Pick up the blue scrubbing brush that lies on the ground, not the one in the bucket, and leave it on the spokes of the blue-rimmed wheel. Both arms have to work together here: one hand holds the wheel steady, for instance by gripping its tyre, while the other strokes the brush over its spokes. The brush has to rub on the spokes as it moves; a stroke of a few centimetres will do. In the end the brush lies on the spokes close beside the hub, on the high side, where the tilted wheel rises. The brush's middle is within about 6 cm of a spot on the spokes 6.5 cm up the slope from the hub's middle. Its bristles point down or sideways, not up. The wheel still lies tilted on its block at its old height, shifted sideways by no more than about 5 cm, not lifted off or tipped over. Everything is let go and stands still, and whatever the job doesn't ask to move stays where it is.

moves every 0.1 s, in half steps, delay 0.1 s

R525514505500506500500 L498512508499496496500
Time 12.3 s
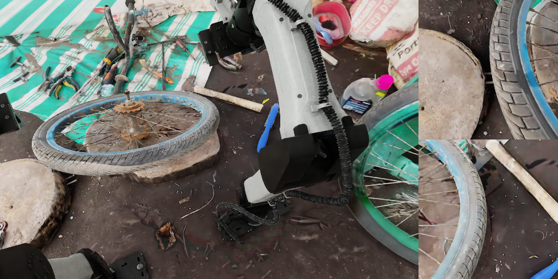C558 R510596366478586546591500542094 L398599315483589542590497543094

R549526510498514500500 L497522516500492490500
R568538515498522500492 L493530521499490485500
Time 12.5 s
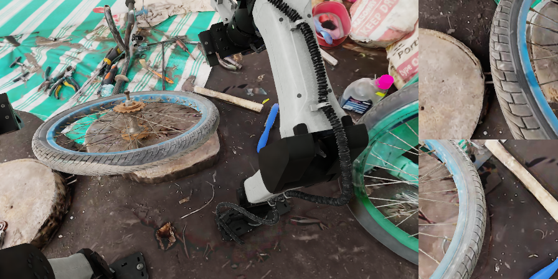C558 R512598367480587545592501540094 L398600315484589542590496543094

R568534515503524503493 L491530525502486482500
R565530514507524504500 L492526529504486482500
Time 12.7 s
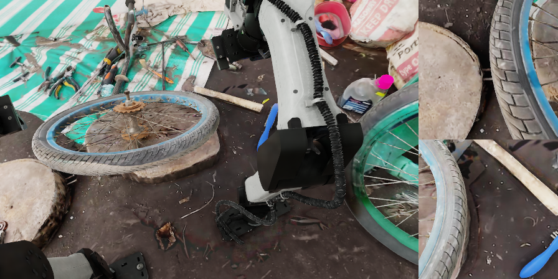C558 R519603368484589543595501532089 L398603315486591539589494546094

R539512510510514502500 L497516524505490485500
R536514516510516502494 L499514524506488483500
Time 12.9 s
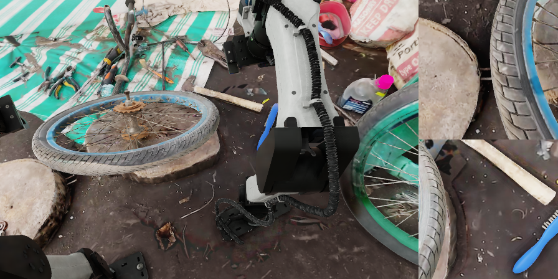C558 R523606368487590542597501526087 L397605316487591538587492548094

R541524519510522502494 L501518525506486481500
R548530514506526501500 L501518525507486479500
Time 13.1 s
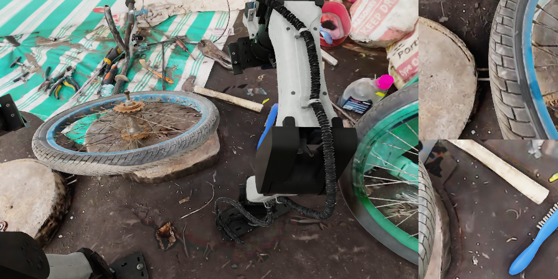C558 R527609369490590543598501521084 L397606317489592538585489551094

R554536516506534501493 L499522526505486477500
R553538519508540500493 L498524528505484475500
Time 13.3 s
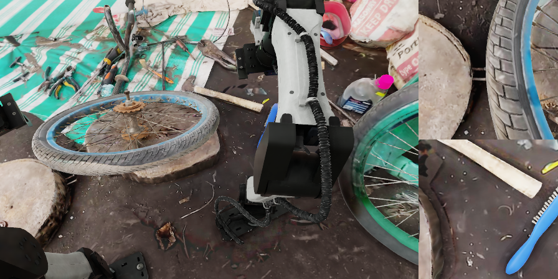C558 R531614369492590542599502514081 L397608319491592537583486554094

R548534516508536500500 L499520524505486477500
R548538516507540497494 L499520524507484477500
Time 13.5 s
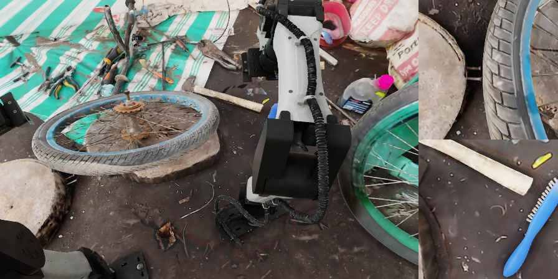C558 R534619370495591541600503505076 L396610320495593537580482557094

R549542519509542498494 L501520525505484475500
R543540517507540497500 L501520523505484477500
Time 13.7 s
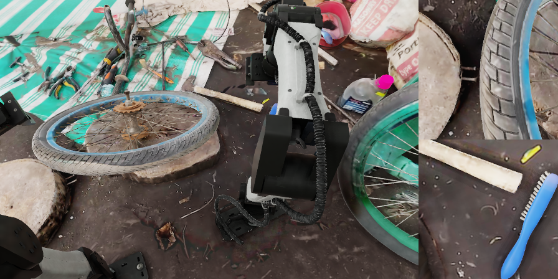C558 R537623370499592540600503497072 L396611321497593537578479559094

R544548515507540495494 L499522524505484477500
R541552519509540496494 L499522524505484477500
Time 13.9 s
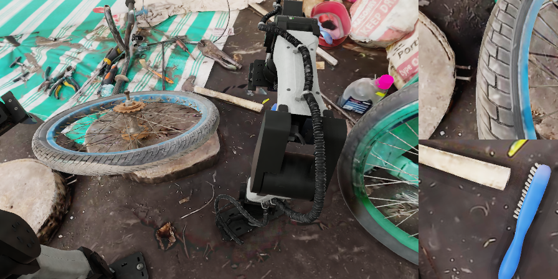C558 R540628370503592539599503488069 L396613322500593536574476562094

R539560517507540495500 L499522524505484477500
R532536515507532495500 L500516520504488480500
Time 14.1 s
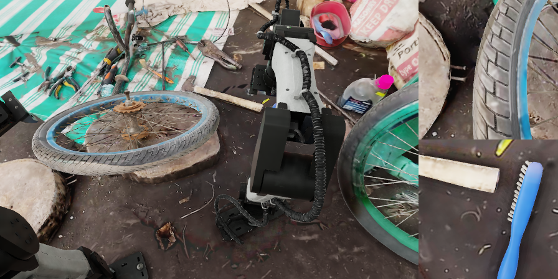C558 R542634370506592538598502479065 L395615324503593536571473565094

R526526520509526496495 L502516519506490483500
R523528519507522495495 L502514519505492485500
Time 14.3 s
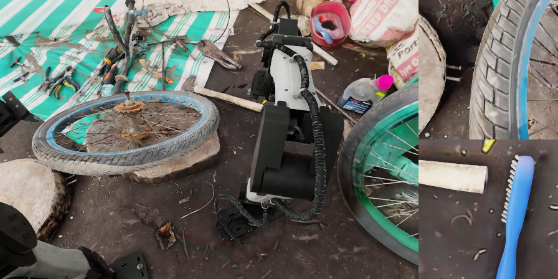C558 R543638370509592538596501473064 L395616325505593536568470567094

R518538512505520497500 L500516518505492485500
R516536510503518497500 L500516518503492484500
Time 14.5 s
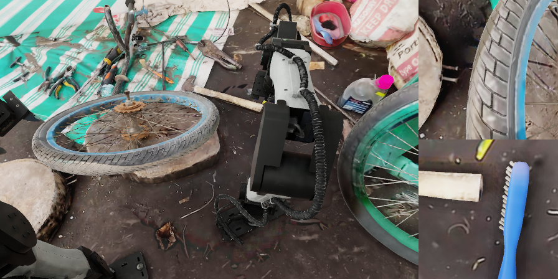C558 R544640371511592538595501469061 L395617325506593537567469568094

R514526509505516497500 L501514516503492486500
R512520511505514497500 L501512515503494486500
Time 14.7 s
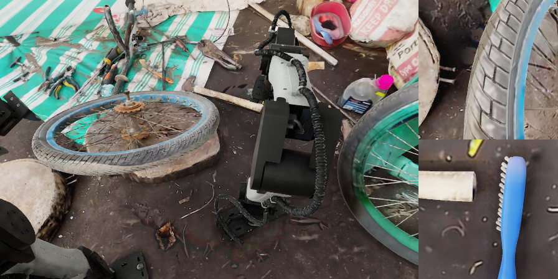C558 R545644371513592537594501466061 L395618326507593537565468569094

R512518509503512497500 L501510513504494489500
R510518508503512497500 L502510511504496489500
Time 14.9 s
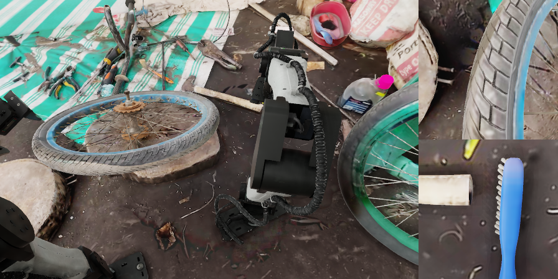C558 R545645371514592537593501463061 L395619327508593537564467570094

R511518506501512496500 L502510511504496489500
R509518506501510496500 L501510513504496489500
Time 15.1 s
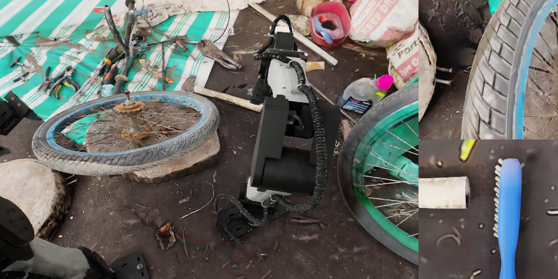C558 R546646371514592537592501461061 L395620327509592537563466570094

R509514506503508497500 L502508511502496488500
R507508504503506497500 L502508509502496490500
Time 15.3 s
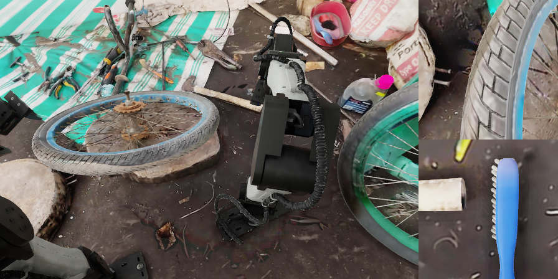C558 R546648371515592536591501460061 L394620328509592537562465570094

R505504503 L503504507504498491500
R505500505 L505502507504498493500
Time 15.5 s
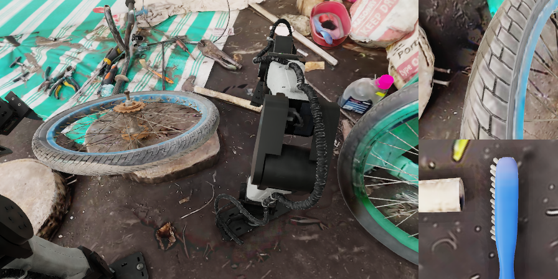C558 R546649371515592536591501459061 L394621328510592537561465571094

R505500503 L505502505504498493500
R505500503 L505502505504498493500
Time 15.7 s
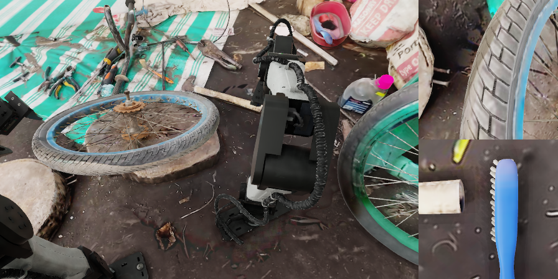C558 R546648372516592537591501459061 L394621328510592537561465571094

R505500503 L505502505504498493500
R505500503 L505502505504498493500
R506500501 L505500505504498493500
R504500501 L505500505504498493500
R503500503 L505500505504498493500
R504500501 L505500505504500493500
R506500501 L505500505504500493500
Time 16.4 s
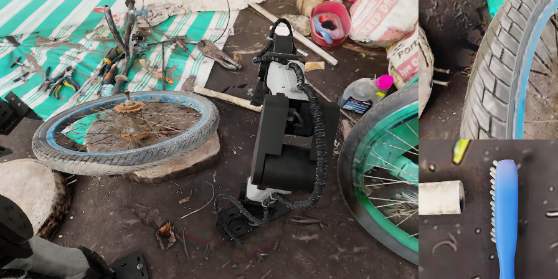C558 R546648372516592537591501459061 L394621328510592537561465571094

R503500503 L503502505503500495500
R503500503 L502502502
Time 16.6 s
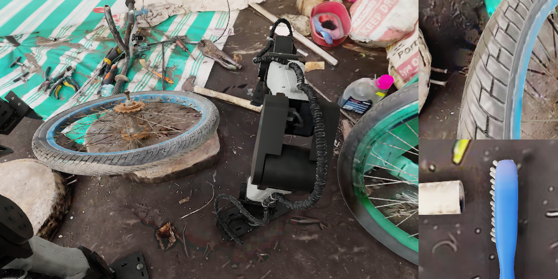C558 R546648372516592537591501459061 L395621328510592538561464571094

R504500501 L502502502
R503500503 L502502502
R503500503 L502502502
R504500501 L503502503
R503500503 L503502503
R503500503 L503502503
R503500503 L502502502
R503500503 L502500502
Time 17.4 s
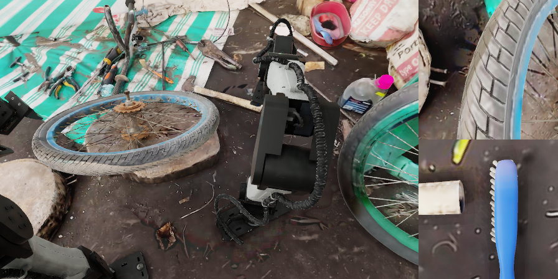C558 R546648372516592537591501459061 L395621328511592538561464571094

R504500501
R504500501
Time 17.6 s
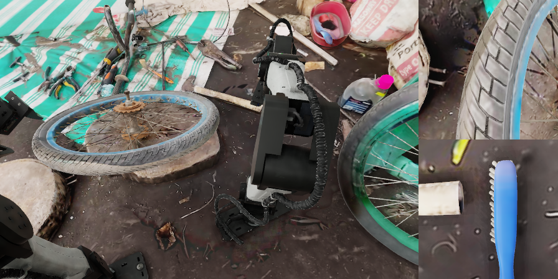C558 R546648372516591537591501458061 L395621328511592538560463571094

hold
hold
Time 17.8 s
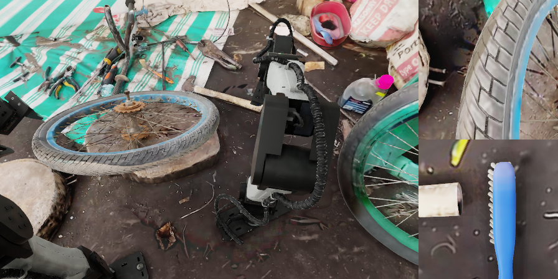C558 R547648372517591537591500458061 L395621328511592538560463571094

hold
hold
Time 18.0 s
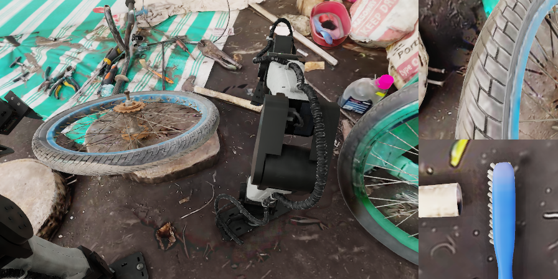C558 R547648372517591537591500458061 L395621328512591539560463571094

hold
hold
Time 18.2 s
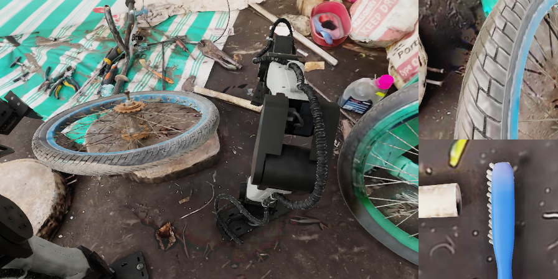C558 R547648372517591537591500457061 L395621328512591539560462570094

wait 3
R501522488502500500500 L506510499
R501542474504498499500 L513522497
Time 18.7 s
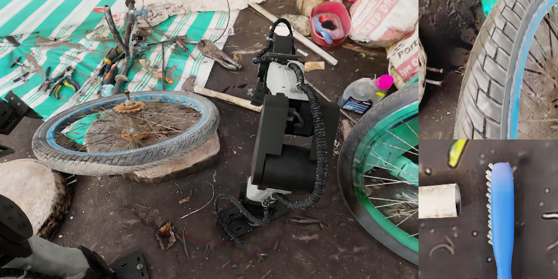C558 R547649372518591537590500457061 L395621329512591539560462571094

R503562468509496496500 L519534496
R507556479518494494500 L526530495
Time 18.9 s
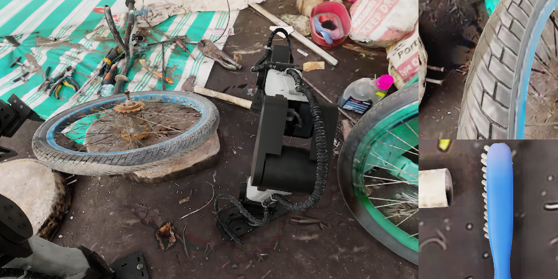C558 R546655368517592535590499457061 L395625328514592537559462572094

R509544498524494493500 L523516499507500506500
R510520512522494492500 L520496504508500510500
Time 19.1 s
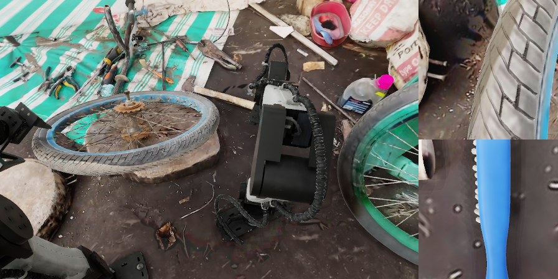C558 R546662363517592535591499458061 L397630327516592535557462573094

R512512523520496494494 L517492506508502510500
R511508527517496495494 L517494506508502510500
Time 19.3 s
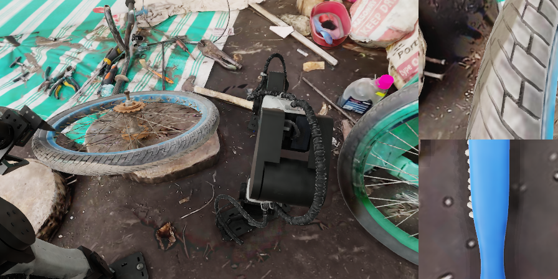C558 R546666362518591538591499459060 L398631327515592536557462573094

R510516519513496495500 L516498499507500508500
R508520512509496496500 L516496499505500507500
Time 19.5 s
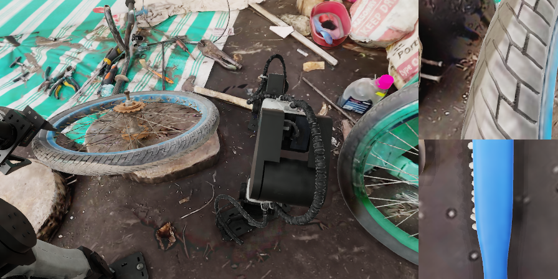C558 R546667364519589541591500459056 L399632327515592536557462572094

R508518510507496497500 L514492501506502509500
R508514512507498497500 L514490501506502509500
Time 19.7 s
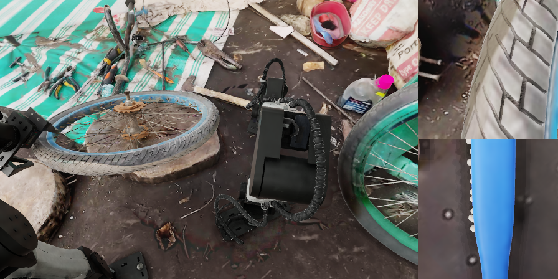C558 R546670364519589542591500460056 L399633327515592537557462573094

R508512512505498497500 L513490499504502509500
R507512508 L510490500504502509500
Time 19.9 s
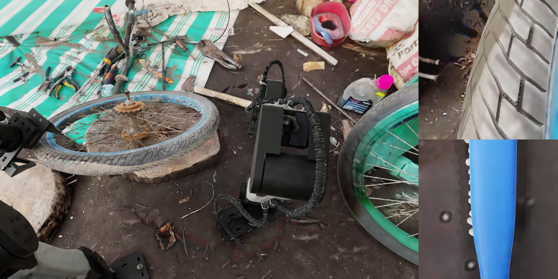C558 R546671364519588543591500460056 L400633327515592537557461572094

R507512506 L510492500504502509500
R507510506 L511492498504502509500
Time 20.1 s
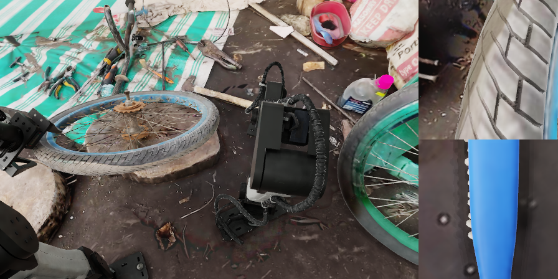C558 R546673364519588543591500460056 L400634327515592537557461572094

R507506506 L509488498504502509500
R507502506 L509484498504502509500
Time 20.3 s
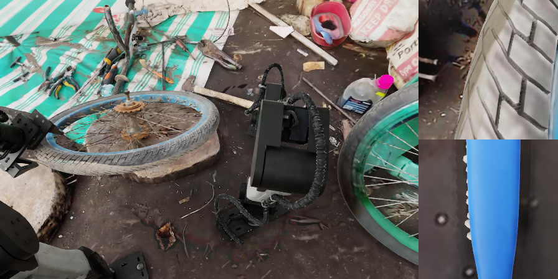C558 R546674364519588544591500460056 L401635327515592537557461572094

R507498506 L507484497504502509500
R505500503 L509484498504502509500
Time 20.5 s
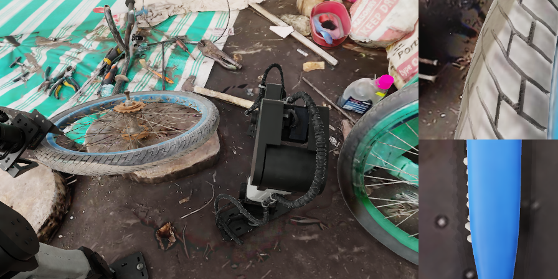C558 R546674365519588544591500460056 L401635327515592537557461572094

R506500501 L507486497502502509500
R506500501 L507486497503502507500
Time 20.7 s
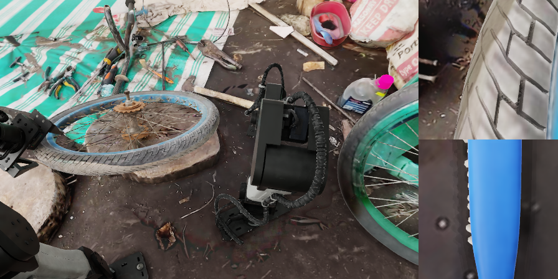C558 R546674365519588544592501460056 L401634327515591538557461572094

R506500501 L507486497503502507500
R506500501 L507486497502502509500
R506500501 L507486497502502509500
R506500501 L507486497503502507500
R506500501 L507486497503502507500
R506500501 L507486497503502507500
R504500501 L507486497502502509500
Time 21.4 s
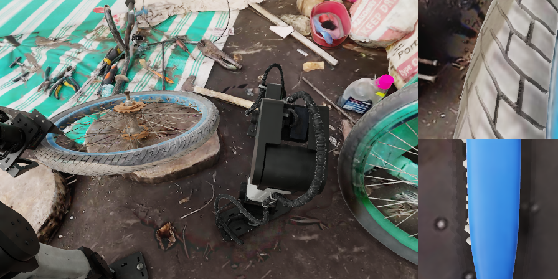C558 R546674365519588544592500460056 L401634327515591538557461572094

L507486497502502509500
L507486497503500507500
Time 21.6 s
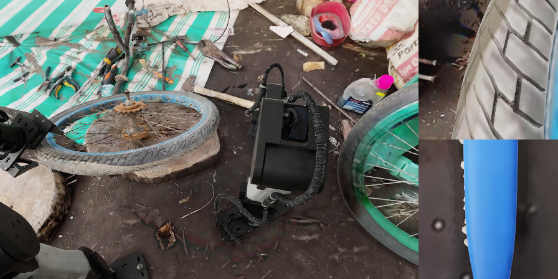C558 R547674365519587544592500460056 L401634327515591538558461572094

L503490497503500507500
L503492497501500506500
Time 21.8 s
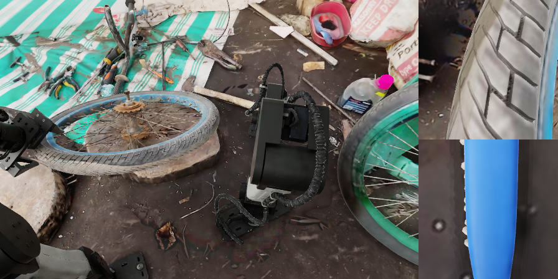C558 R547674365519587544592500460056 L401634327515591538558461572094

L503492497501500506500
L503492497501500506500
L503492497501500506500
L503492497501500506500
L503492497501502506500
L503492497501502506500
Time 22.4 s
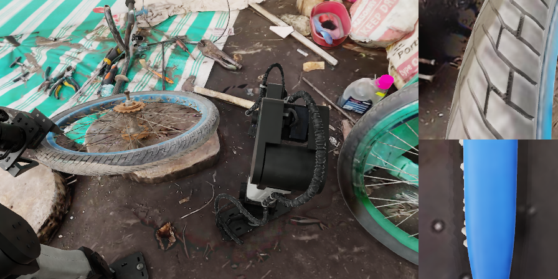C558 R547674365520587544592500460056 L402633327514591538558461572094

L500496498
hold
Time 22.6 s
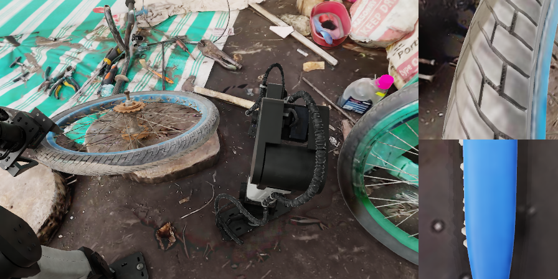C558 R547674365520587544592500460056 L402633327513591539558461571094

hold
hold
R500500500502500502460 L500500498500500502460
